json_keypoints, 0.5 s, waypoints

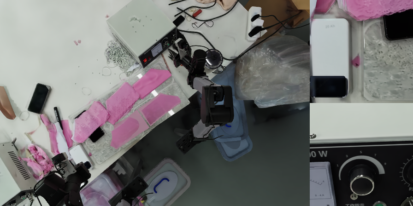R 428 -436 102, 96 -1 -28, -1 -100 -2, 31. L 263 250 190, 39 -3 -92, -12 -99 -1, 22. Camera 193 -113 937, 9 -8 -99, -65 -76 0
{"right": {"points": [313.1, -435.8, 135.9, 428.5, -411.1, 102.4, 427.9, -461.7, 101.2]}, "left": {"points": [216.2, 254.0, 300.2, 260.2, 228.8, 189.4, 265.2, 270.9, 189.9]}}

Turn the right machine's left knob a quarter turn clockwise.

{"right": {"points": [315.5, -436.9, 138.2, 430.8, -410.8, 105.3, 430.8, -462.2, 104.6]}, "left": {"points": [214.7, 252.7, 304.6, 260.8, 226.0, 194.8, 266.7, 269.1, 195.5]}}
